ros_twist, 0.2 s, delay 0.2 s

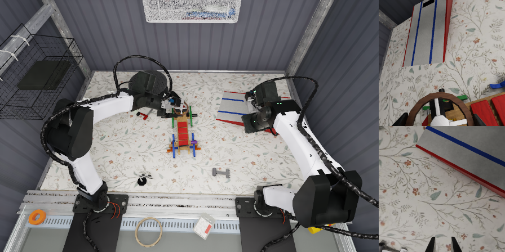R 268 -257 154, 41 11 -91, 25 -97 0, 16. L 360 14 144, 17 -83 -52, -87 12 -48, 62. Camera -189 -47 818, 56 3 -83, 3 -100 -1

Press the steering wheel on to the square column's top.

right_twist: {linear: {x: 0.000, y: 0.000, z: 0.000}, angular: {x: 0.00, y: 0.00, z: 0.00}}
right_gripper: {position: 0.015}
left_twist: {linear: {x: 0.000, y: 0.000, z: -0.011}, angular: {x: 0.00, y: 0.00, z: 0.00}}
left_gripper: {position: 0.022}
